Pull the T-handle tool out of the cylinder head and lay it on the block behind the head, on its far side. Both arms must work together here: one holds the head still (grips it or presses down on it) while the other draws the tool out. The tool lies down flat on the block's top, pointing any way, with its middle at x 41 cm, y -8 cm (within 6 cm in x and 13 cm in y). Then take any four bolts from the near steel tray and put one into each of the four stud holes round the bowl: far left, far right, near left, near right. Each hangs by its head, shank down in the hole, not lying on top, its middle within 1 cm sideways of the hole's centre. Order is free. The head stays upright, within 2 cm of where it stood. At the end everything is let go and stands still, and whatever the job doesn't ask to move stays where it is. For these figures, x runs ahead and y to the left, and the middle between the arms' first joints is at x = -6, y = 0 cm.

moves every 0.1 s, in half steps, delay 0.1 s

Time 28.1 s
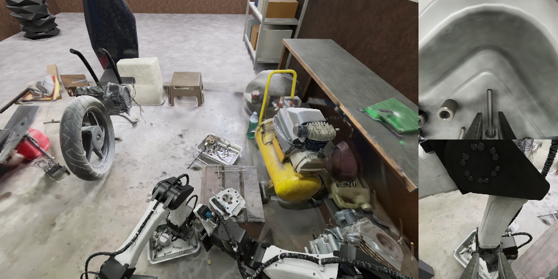C545 R487668318427534559563500578019 L470777345508598518592500460014

L508500510502500499494
L507500508501500497495
L503502503501500497495
hold
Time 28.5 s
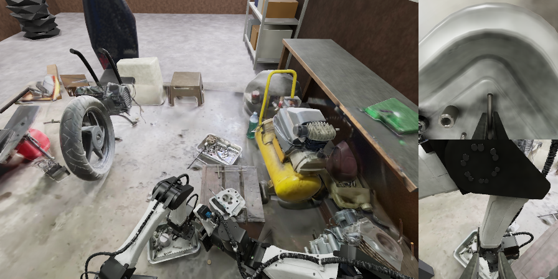C545 R487668318427534559563500578019 L471777346508598519592500460005

hold
L502502499499500498506
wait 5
L499486498
L498470494
L492430488
L488390483
L487354492501496497500
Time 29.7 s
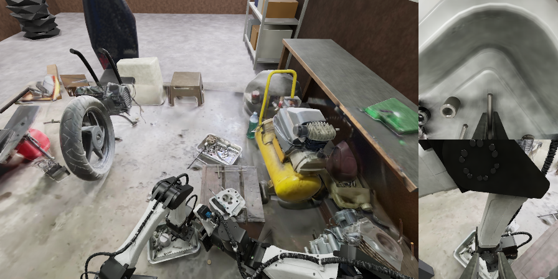C545 R487668318427534559563500578019 L469774343507598517592500460005

L492338509503494495500
L499348504494482494500
L498362482480470496500
L499376460467460496500
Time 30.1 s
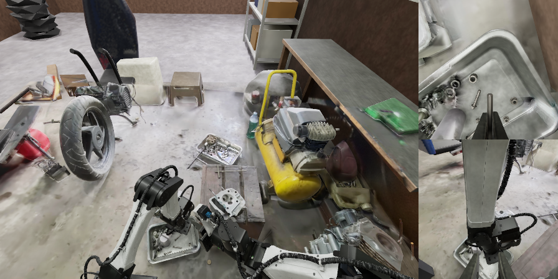C545 R487668318427534559563500578019 L468752346510597521593498464005

L495382442456452496500
L498380437452446495500
L504374442451442493500
L507366445451438493500
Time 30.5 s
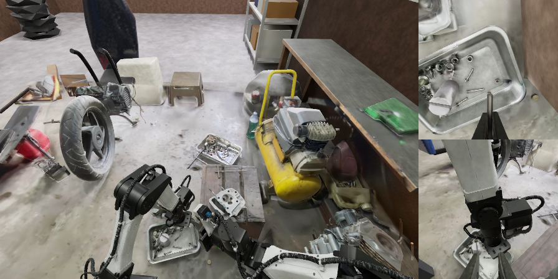C545 R487668318427534559563500578019 L470735343511599508598490485005

L507360441449436492500
L507354434445434493500
L506346430442430492500
L507342428442430492500
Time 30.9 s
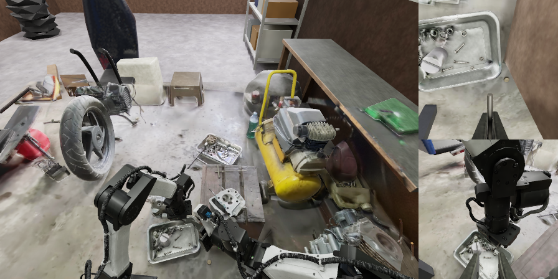C545 R487668318427534559563500578019 L473717340517598494597484516005

L508340423441430493500
L507340422441430493500
L509340421441430493500
L508348423443436494500
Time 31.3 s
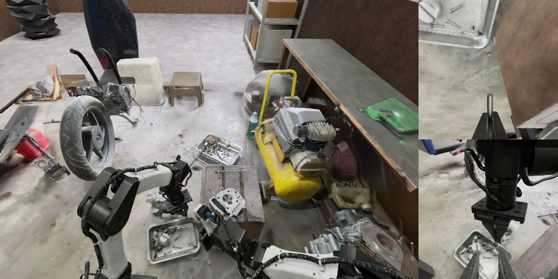C545 R487668318427534559563500578019 L475697336528594481586485549005

L507356428447440493500
L503384434456454494500
L498408439463464496500
L497434448472476499500
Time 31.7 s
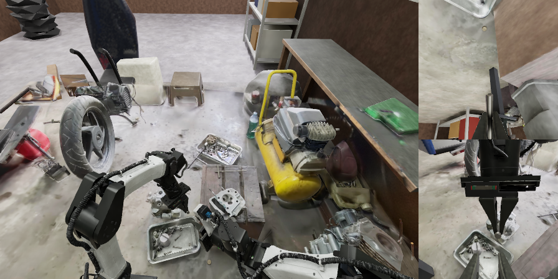C545 R487668318427534559563500578019 L477682332538588472569493572005

L498448456481486500500
L496456463487492500500
L495458468491494499500
L496458470493496498500
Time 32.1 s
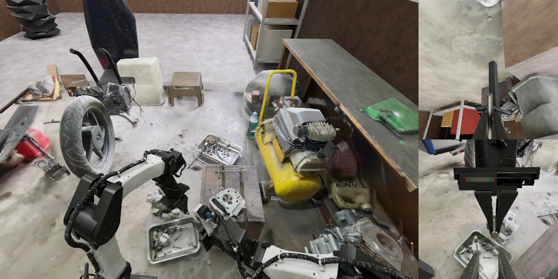C545 R487668318427534559563500578019 L477679329539586469565498576005

L497460472493496498500
L496464476496496499500
L497476480
L497490484
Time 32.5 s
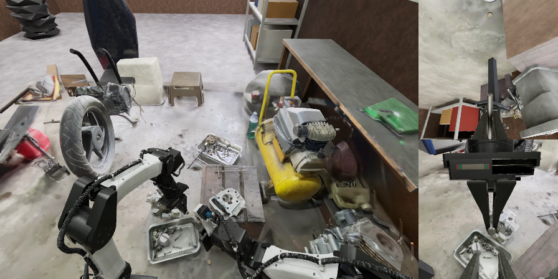C545 R487668318427534559563500578019 L477675327541586469563498578005

L499500490
L499502496
hold
hold
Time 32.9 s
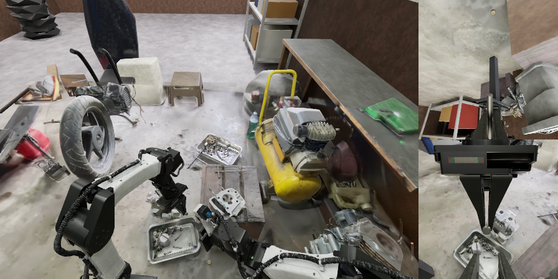C545 R487668318427534559563500578019 L477674326541585467562500578005

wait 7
R488502508
R478502516
R470504523501498502500
R471494520
R471484520504498507500
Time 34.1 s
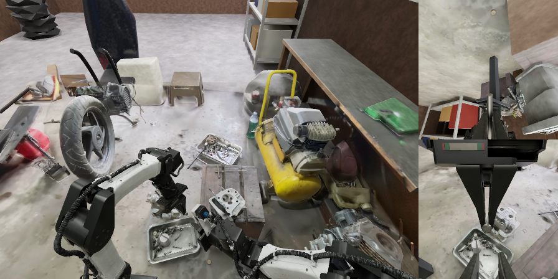C545 R486671319428536559563500578019 L477674326541585467562500578005

R473478520504498507500
R472482522504498507500
R472486522504498505500
R474488522504498505500
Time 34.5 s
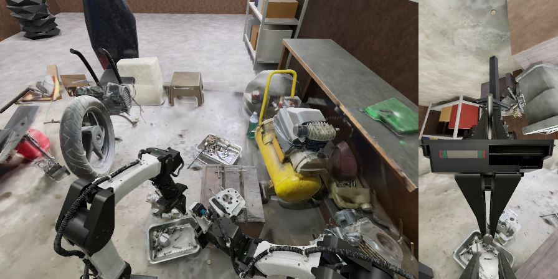C545 R483670321427535558562500578019 L477674326541585467562500578005

R472488522504498505500
R477486518504498505500
R482486515504498505500
R487486511503498503500
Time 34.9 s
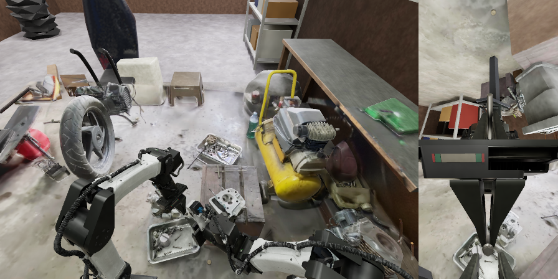C545 R481671322427535558562501578019 L477674326541585467562500578005

R487488511
R489490512
R489490512
R491494510
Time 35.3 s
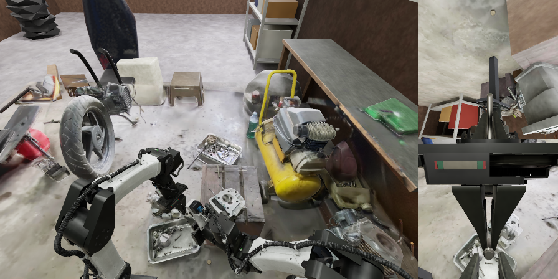C545 R480670323426534558562501578019 L477674326541585468562500578005

R493496504
R496498501
hold
hold
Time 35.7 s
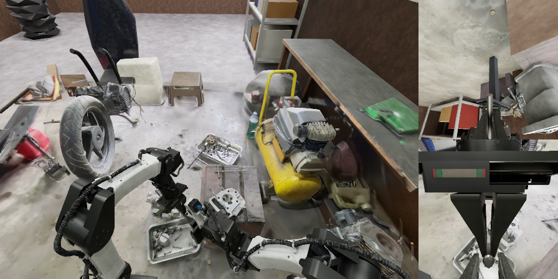C545 R479669324426533558562500579019 L477674326541585468562500578005

hold
hold
R500500500500500500495
R500500500500500500495
R500500500500500500492
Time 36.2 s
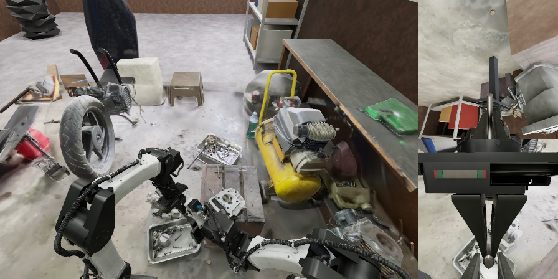C545 R479669324426533558561500579016 L477674326541585468562500578005

R500500500500500500493
R500500500500500500494
R500500500500500500495
R500500500500500500495
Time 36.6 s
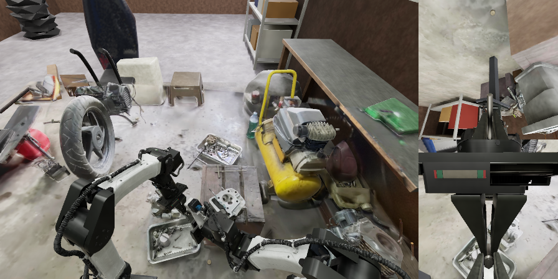C545 R479669324426533558561500579010 L477674326541585468562500578005

R500500500500500500495
R500500500500500500506
hold
hold
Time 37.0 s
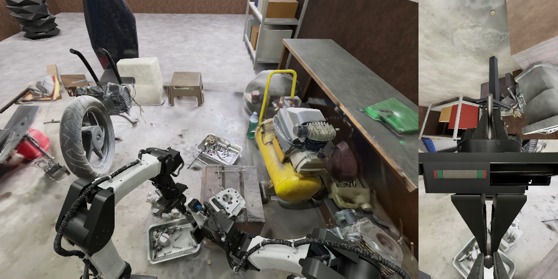C545 R479669324426533558561500579010 L477674326541585468562500578005

hold
L500502500500500500517
L500502500500500500517
L500502500500500500511
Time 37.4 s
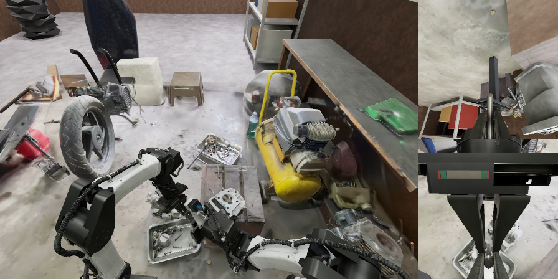C545 R479669324426533558561500579010 L477674326541585468562500578016

hold
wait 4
R507484496497502497500 L485500511
R512466492492504494500 L470500525
R522450490486506490500 L457524534504516501500
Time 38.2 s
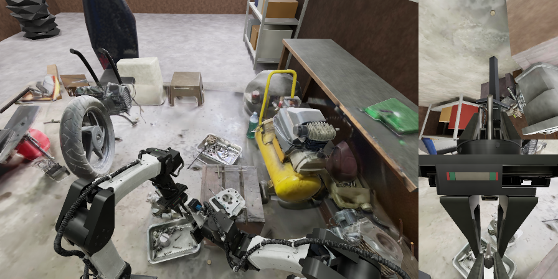C545 R479669324426534558561500579010 L476674326541585468562499578021

R532440489481508487500 L450542540511530501500
R546458497472510480500 L460568532522552501500
R559486505463514470500 L472584529532568500500
R577512521456516462500 L480600528537576498500
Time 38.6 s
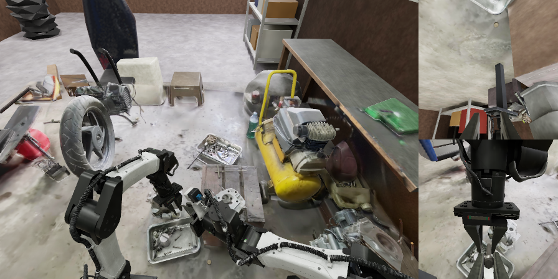C545 R481654325428536559564502577010 L470683331536587466572498570021

R585524526450514460500 L481610525537580498500
R593528532446514459500 L486614526539582497500
R595530531442514459500 L487612532541584497500
R591538531439510457500 L487614536544584498500
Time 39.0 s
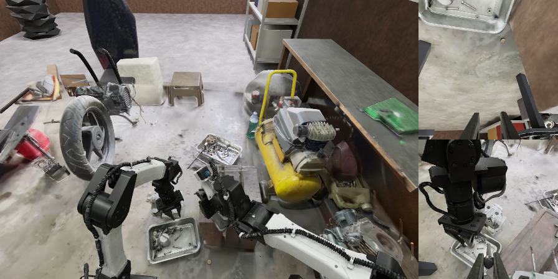C545 R492649336440554559573506569010 L467699332525591467591490539021

R591548524436508454500 L488616540546584497500
R593550519434508455500 L486618541546586497500
R593542513435508457500 L488620544546588497500
R591540507438506460500 L491620549547588497500
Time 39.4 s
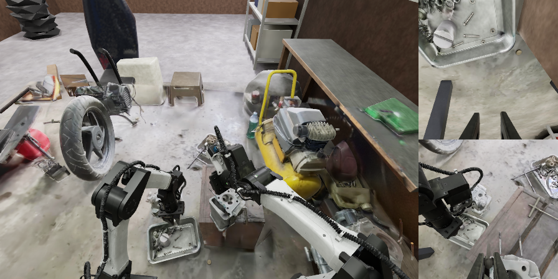C545 R504648349456575549580508559010 L464718334514596474599485499021

R587540500438506462500 L492618551547588497500
R571554480447502469500 L495616553547586497500
R556564464456500477500 L496614556549586496500
R538564449466496482500 L498614556547582495500
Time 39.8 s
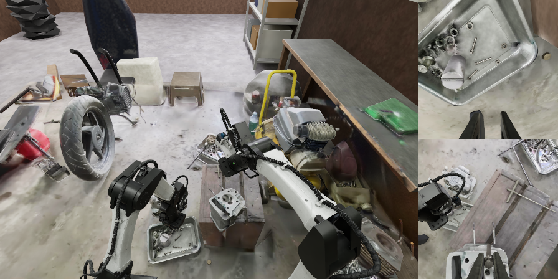C545 R514650358470588536585508552010 L461737336507599485590488459021

R524552454475496487500 L501614554545576495500
R518546458478496491500 L508608554537556496500
R516542459478498493500 L510600549530538496500
R514536461480498492500 L514572548524524496500
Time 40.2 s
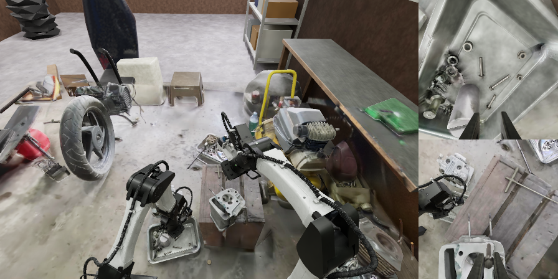C545 R517653357472591532585507553010 L459756336505600495572493431021

R513534464481498494500 L518548553521514495500
R513534464481498494500 L519520551519510494500
R513534464481498494500 L517508543515506495500
R512528466483500493500 L512504530511504496500
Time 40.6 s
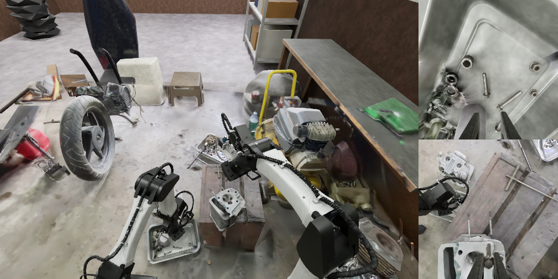C545 R517654356473591530584508553010 L460764339506600500568496426021

R509518476488500496500 L508504525508504497500
R506508485492500496500 L507504521508504497500
R503504490 L506504519506504500500
R501502496 L508502516506502500500
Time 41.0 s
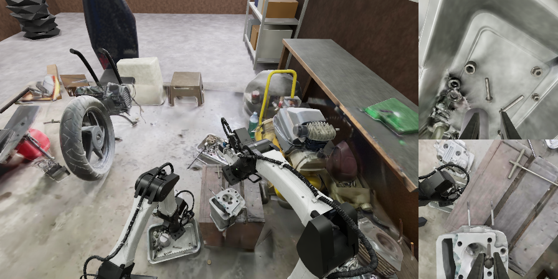C545 R519657352475594524584509553010 L461764341507600503567497426021

L504502511
L502500506
hold
hold
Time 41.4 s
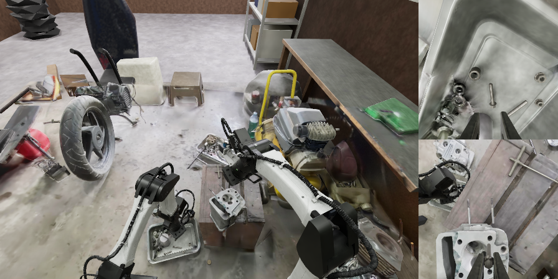C545 R519657352475594524584509553010 L461764343507600505566499425021

hold
R498506501 L501518497
R498512501 L501532497
R499518503 L501540497500502500500
R498510507 L501530497
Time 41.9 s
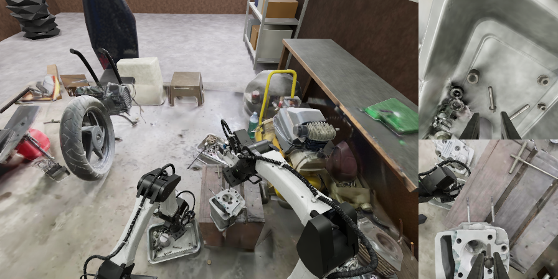C545 R519659351476595522585509553010 L461767342507600504566499425021

R496506512507500502500 L504522505
R494502513508500504500 L505516509
R494504513507500502500 L504518507
R494502513507500502500 L503516503
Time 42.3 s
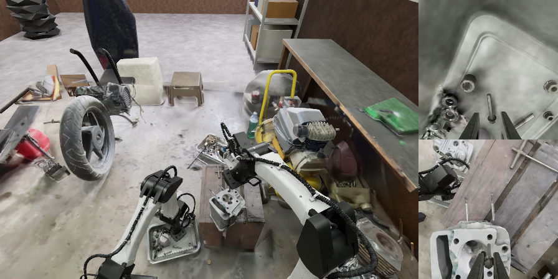C545 R519662350477595521585509552010 L461772342507600505566499425021

R494500513510500503500 L503518501
R496502514507500502500 L503516501
R496500512507500502500 L501514502
R494494515510500503500 L501508502
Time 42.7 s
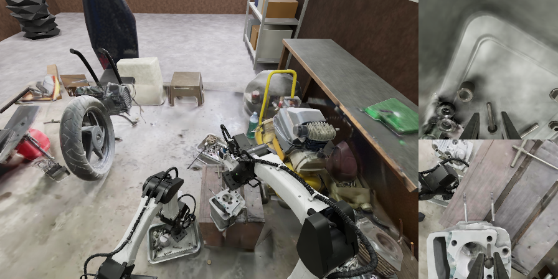C545 R519663350477595520585509552010 L462775342507600505566499424021

R494494513510500503500
R496494512507500502500
R497494510507500502500
R497494510507500502500
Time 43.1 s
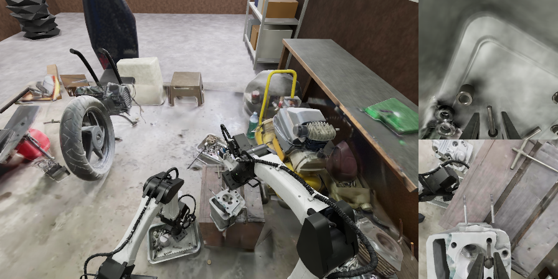C545 R519663351476595521585509553010 L462775343507600505566499424021

R497494510507500502500
R498492507
R499492504
R501492502
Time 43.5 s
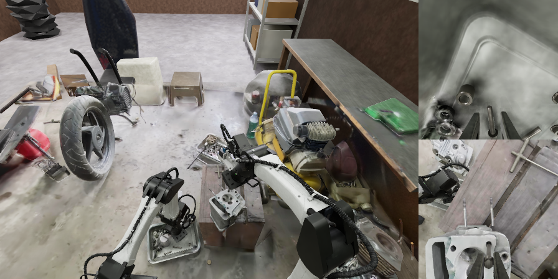C545 R519663352476594523585509553010 L462775343507600505566499424021

R501492502
R503494501
R503494501
R502494499
R502494499
R502494499
R502496499
hold
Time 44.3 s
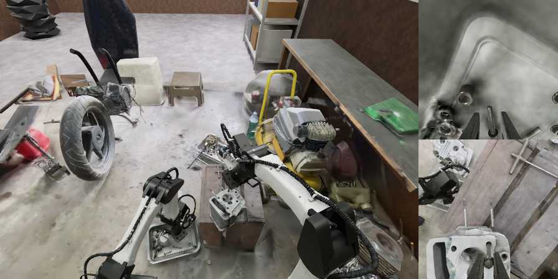C545 R519663352475594524584509553010 L462775343507600505565499424021

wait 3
L502504499
L502510499
R499504498 L502512499
R501510497 L502512499
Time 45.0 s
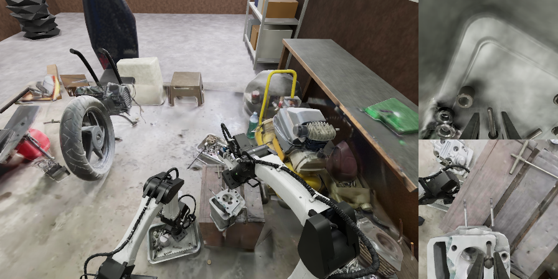C545 R519663352475594524584509553010 L462776343507600505565499424021

R501512497 L502506499
R500512500
R498516501 L503502501499500498495
R497520499 L503502501499500498495
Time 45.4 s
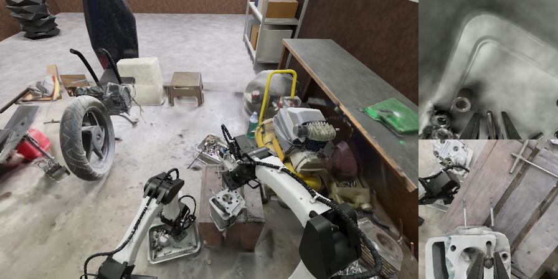C545 R519663351475594525584509553010 L462777343507600505566499424020

R499520498 L502502499499500498491
R499520498 L502502499500500500492
R499512498 L499502498500500500494
R499510498 L499502498498500501495
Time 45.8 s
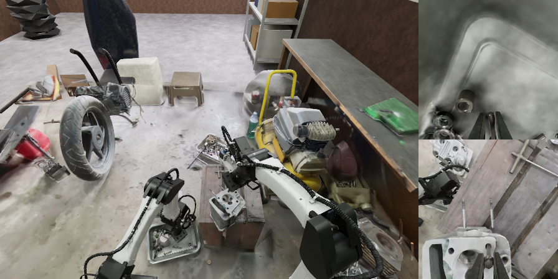C545 R519665351475593525584509553010 L462777343507600505566500424009

R499510498 L499502498498500501495
R500508500 L499502496498500501495
R498508501 L499502496
R498508501 L499502496
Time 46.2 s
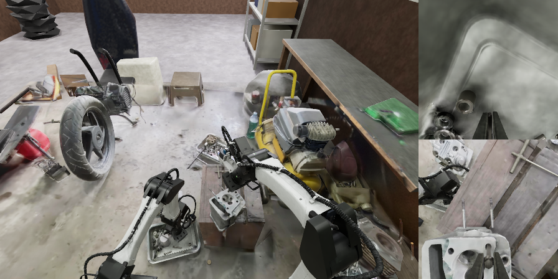C545 R519665351475593525584509553010 L462777343507600505566500424005

R500508500 L499502496498500501506
R497508499 L499502496
R500506500
R500508500
R500506500
R498506501
R500506500
R500506500
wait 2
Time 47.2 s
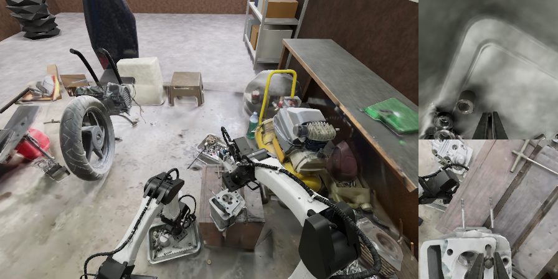C545 R519666351475594524584509553010 L462777343506600505566500424005

hold
R499512496 L499486496
R500524494 L496470495
R500538494 L496428493
R499544492 L494386494
R499530496500500500514 L500352500499496498500
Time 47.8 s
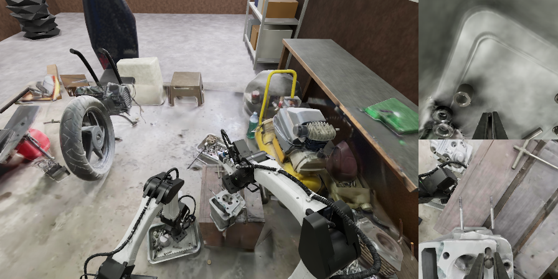C545 R519669351475594523584509553010 L461774341506600503565499424005

R499514498502502499512 L509342514501494497500
R498504501503502501507 L513352506490474497500
R499502503 L511362482477456499500
R497488503 L509374459462440500500
